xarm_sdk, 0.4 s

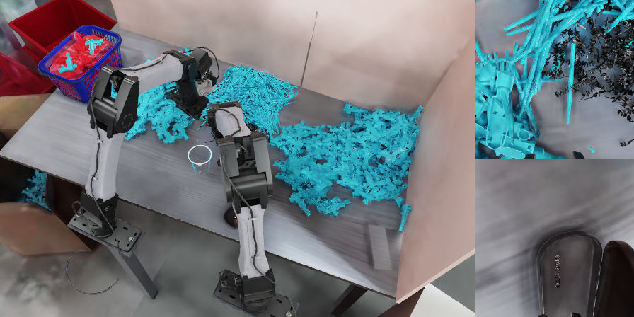R 276 -74 66, -9 -35 -93, -21 -91 36, 17. L 437 181 66, 13 0 -99, -20 -98 -2, 25. Camera -234 -290 1001, 51 24 -83, 42 -91 0
right.set_servo_cartesian([275.8, -73.7, 65.6, 159.1, 0.4, -13.0])
right.set_gripper_position(157)
left.set_servo_cartesian([437.1, 180.9, 66.1, -178.7, -7.2, -11.6])
left.set_gripper_position(230)

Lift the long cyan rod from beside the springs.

right.set_servo_cartesian([273.5, -72.6, 70.1, 159.5, 0.5, -13.5])
right.set_gripper_position(148)
left.set_servo_cartesian([434.6, 173.8, 63.2, -179.8, -6.3, -13.0])
left.set_gripper_position(224)
